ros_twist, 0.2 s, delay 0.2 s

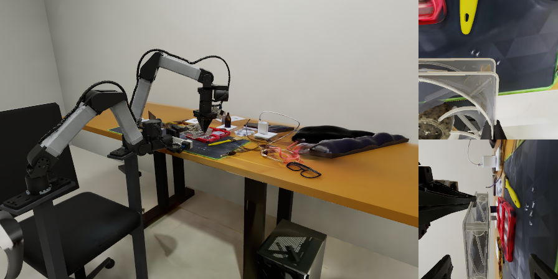R 254 322 83, 41 91 -5, -2 -4 -100, 75. L 316 386 109, -6 -2 -100, 93 -36 -5, 4. Camera 855 -764 486, -39 87 -32, 91 41 0

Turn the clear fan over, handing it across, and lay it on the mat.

right_twist: {linear: {x: -0.044, y: -0.103, z: -0.008}, angular: {x: -0.02, y: 0.02, z: 0.00}}
right_gripper: {position: 0.076}
left_twist: {linear: {x: -0.102, y: 0.042, z: -0.090}, angular: {x: -0.02, y: 0.04, z: 0.14}}
left_gripper: {position: 0.000}
